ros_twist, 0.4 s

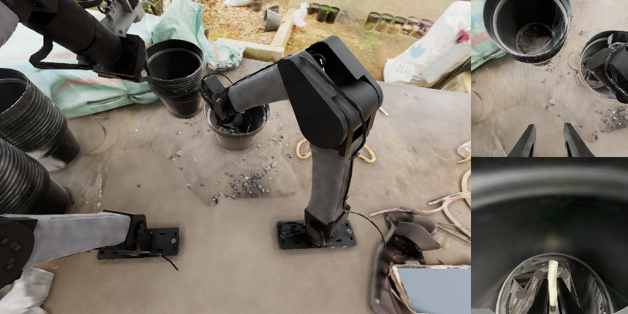R 377 -50 32, 54 -24 -81, -39 -92 2, 10. L 282 169 301, 54 -14 -83, -26 -97 0, 30. Camera -85 -7 555, 52 -4 -85, -5 -100 1

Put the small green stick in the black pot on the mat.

right_twist: {linear: {x: 0.000, y: 0.000, z: 0.000}, angular: {x: 0.00, y: 0.00, z: 0.00}}
right_gripper: {position: 0.062}
left_twist: {linear: {x: 0.000, y: 0.000, z: 0.000}, angular: {x: 0.00, y: 0.00, z: 0.00}}
left_gripper: {position: 0.030}
